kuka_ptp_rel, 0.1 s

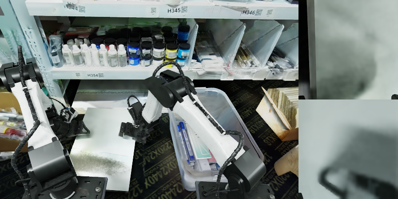R joints 39 165 86 17 -13 42, 364 112 51, 23 47 -85, 6 -88 -47, 89. L joints 33 160 79 -10 36 29, 357 344 63, 31 -51 -80, -1 -85 53, 89. Camera -210 17 844, 73 0 -68, 3 -100 3

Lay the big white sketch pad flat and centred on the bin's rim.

R: PTP_REL {A1 0.07, A2 -0.12, A3 2.98, A4 -0.86, A5 -0.77, A6 -0.42}
R: GRIP(87.9)
L: PTP_REL {A1 -1.12, A2 0.49, A3 2.77, A4 -2.18, A5 1.81, A6 -0.69}
L: GRIP(88.0)
